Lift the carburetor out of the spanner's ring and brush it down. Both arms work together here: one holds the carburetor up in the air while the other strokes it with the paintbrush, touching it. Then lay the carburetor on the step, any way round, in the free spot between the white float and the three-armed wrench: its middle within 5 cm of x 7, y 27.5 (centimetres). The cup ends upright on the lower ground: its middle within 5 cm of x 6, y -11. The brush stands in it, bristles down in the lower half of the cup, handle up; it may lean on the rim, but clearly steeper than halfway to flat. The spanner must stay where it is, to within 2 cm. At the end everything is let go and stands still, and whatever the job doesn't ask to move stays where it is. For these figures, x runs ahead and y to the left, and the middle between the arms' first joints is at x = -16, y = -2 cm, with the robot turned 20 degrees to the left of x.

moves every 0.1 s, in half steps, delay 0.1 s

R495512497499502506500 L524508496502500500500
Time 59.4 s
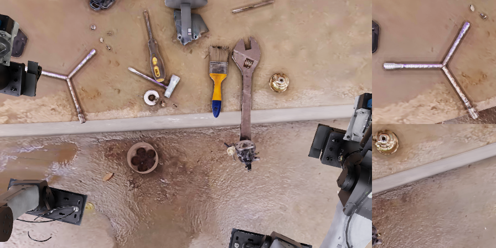C580 R579734287512588547598499478093 L411735322511587547598499480092

R493522493498506513500 L545518490506498499500
R486534490496508521500 L566524484508496499494
R484534489498512525500 L569520475512490498494
R482532489501512526500 L567518477512486498500
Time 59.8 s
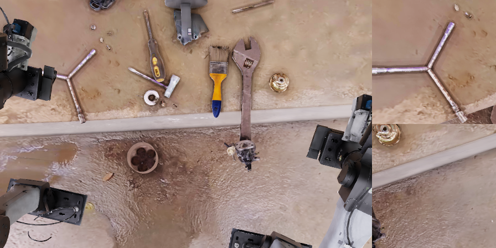C580 R577741285505591542597506475093 L424740320514586549597499475087

R480530490501512528500 L561522479512482498495
R480528491503512528500 L562522482512480498495
R478530492503514528500 L560524483512480498500
R481518495504510522500 L537512489512480498500
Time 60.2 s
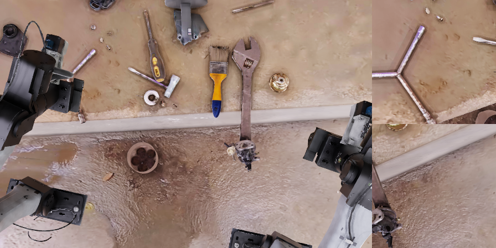C580 R575747283496592539593517468093 L438746316513584553597500476082

R480516493504510522500 L535512490512480498500
R482520493504512524500 L545512490514482497500
R482528491503514528500 L561518487516484497500
R483518495504510522500 L539514493512484498500
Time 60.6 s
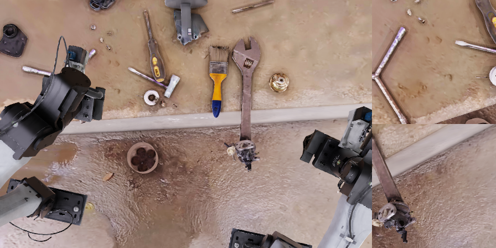C580 R574751282489592538589526463093 L447748313513581557598500478082

R481518497504510522500 L540518497512482500491
R481520495504510524500 L550520495512482500491
R480526491501512528500 L566528492514484499500
R485516495504510522500 L542520496512484500500
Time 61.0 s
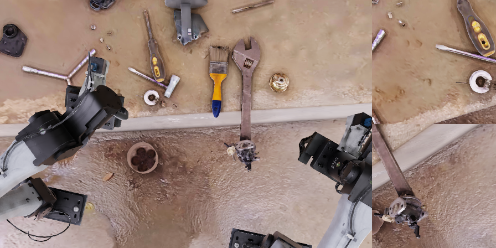C580 R572756280481591536584535458093 L457753311511579561598501481074

R483516497504510522500 L540518497512484498500
R483520497504510524500 L550516497514486497500
R480526493501512526500 L568524492516488497500
R483516497504510520500 L548518495512488500500
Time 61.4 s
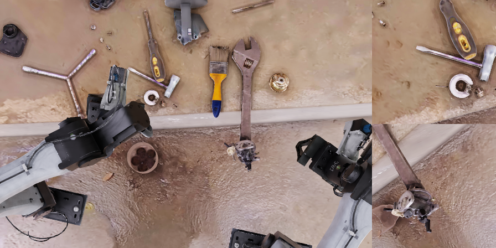C580 R570761279472589536577543453093 L467757309509576564599502483074

R484516499504510522500 L546514496514486497491
R483520497504512524500 L554510496515486495491
R480526493501512526500 L574512492517488495500
R483516497502510522500 L557500500515490493500
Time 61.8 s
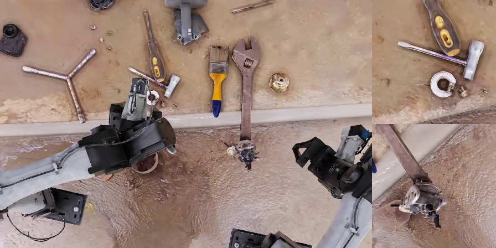C580 R568766277464586535569550448093 L477765306505574567599506486065

R484516499504510522500 L559494499516490489500
R484522499504512524500 L567494498518490489500
R481530495501512528500 L584502493519490490500
R486518499502510522500 L562502497517492493500
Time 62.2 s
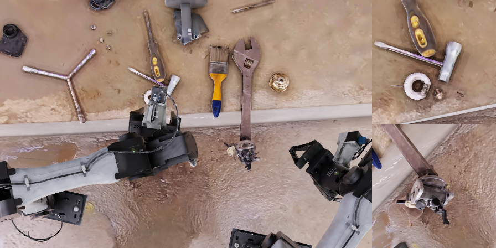C580 R566770276458583536562556444093 L486767304505571570599505488065

R486520499502510522500 L561500499517490491492
R486526499500512524500 L569496497518490489492
R481534495499512529500 L584504493519492490500
R486522499500510524500 L560502493515492493500
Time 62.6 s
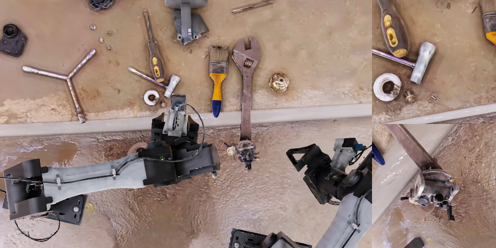C580 R564776274450579537552561440093 L499772302504567574599505491058

R484522501500510524500 L558504497515492493493
R484526501500512524500 L567504500517492491493
R479534498499512529500 L579514498517492493500
R484524499500510524500 L556512496513494495500
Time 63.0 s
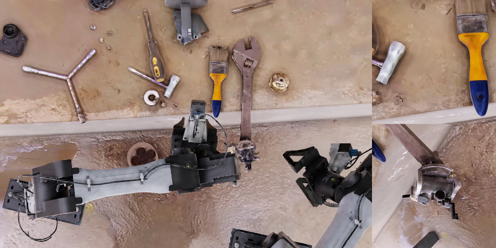C580 R562780274445574538543564437093 L508776301503564577600503493051

R478528504502510522500 L550518509513494495500
R476530511502510520500 L546518520513494494500
R471534507498510523500 L547524522513496495500
R477520506497508519500 L534518518512496498500
